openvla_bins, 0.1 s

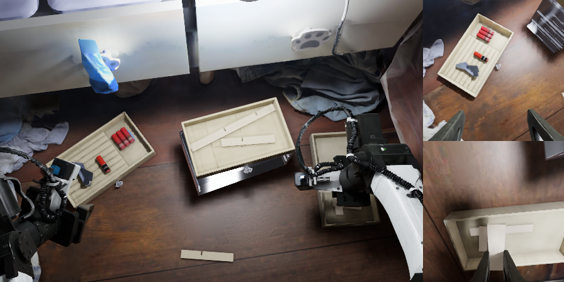R 282 104 894, -1 29 96, 2 -96 29, 16. L -268 119 780, 21 -22 95, 93 34 -12, 70. Camera 967, 0 -32 -95

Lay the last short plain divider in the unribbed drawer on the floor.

136 127 134 127 130 134 26 128 128 128 128 128 128 191
